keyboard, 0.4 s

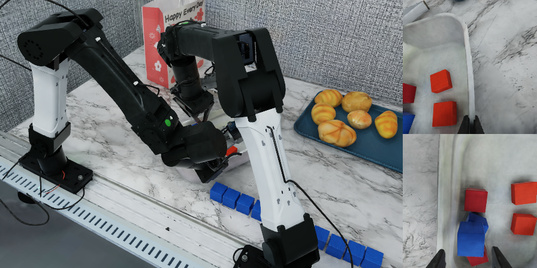R -10 559 742, 16 97 17, 60 4 -80, 44. L 53 596 615, 58 62 53, 47 27 -84, 5. Camera 658, 0 64 77, 100 0 0

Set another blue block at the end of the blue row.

R> x1 L> x3
